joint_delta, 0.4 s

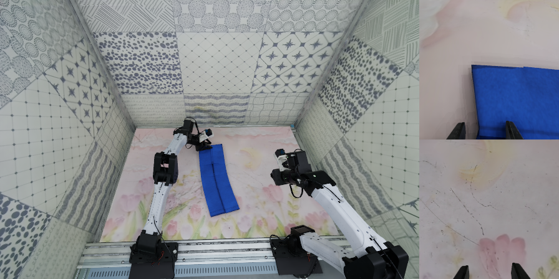R joints 9 60 51 -48 0 0, 274 -256 170, 54 10 -84, 18 -98 0, 35. L joints -12 157 140 -46 50 58, 554 49 42, 10 -82 -56, -99 -12 0, 35. Camera -97 77 890, 64 -3 -77, -3 -100 1

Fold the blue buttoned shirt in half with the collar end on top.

R500500500500500500501 L500508479520500500465
